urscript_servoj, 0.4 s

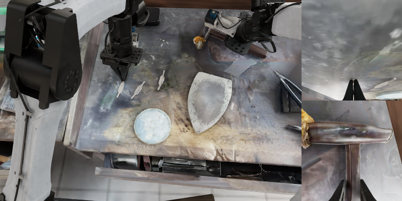R joints 4 127 87 -19 -8 -63, 526 -194 23, 49 18 -85, 82 -40 40, 25. L joints -17 143 118 -84 3 -7, 379 122 14, -32 6 -94, -18 -98 0, 3. Camera 56 -3 570, 41 6 -91, 7 -100 -4
servoj([0.0635, 2.2148, 1.5125, -0.3333, -0.1457, -1.1009]) # right
rq_move(187) # right
servoj([-0.3049, 2.4975, 2.0643, -1.4733, 0.0475, -0.1203]) # left
rq_move(246) # left

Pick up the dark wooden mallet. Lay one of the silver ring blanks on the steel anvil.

servoj([0.0361, 2.0674, 1.5806, -0.6038, -0.2199, -1.0764]) # right
rq_move(255) # right
servoj([-0.3462, 2.3951, 2.0549, -1.5507, 0.0926, -0.2559]) # left
rq_move(255) # left
